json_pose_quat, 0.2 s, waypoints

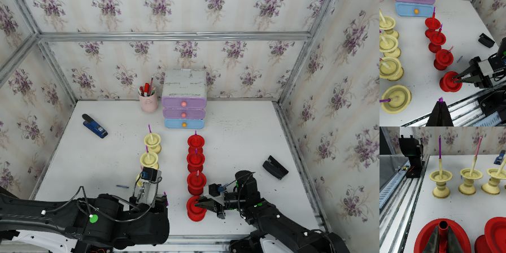R 135 -93 102, 4 96 -26, 100 -4 -1, 11. L 95 16 247, 66 -39 -64, -30 -92 26, 3. Camera -139 -54 861, 63 -1 -77, -1 -100 1
{"right": {"position": [0.135, -0.093, 0.102], "rotation": [0.424, -0.576, -0.547, -0.435], "gripper": 0.011}, "left": {"position": [0.095, 0.016, 0.247], "rotation": [0.181, 0.900, -0.088, 0.386], "gripper": 0.003}}

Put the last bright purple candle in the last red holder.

{"right": {"position": [0.135, -0.093, 0.101], "rotation": [0.422, -0.574, -0.549, -0.437], "gripper": 0.006}, "left": {"position": [0.089, -0.015, 0.243], "rotation": [0.189, 0.860, -0.143, 0.451], "gripper": 0.000}}
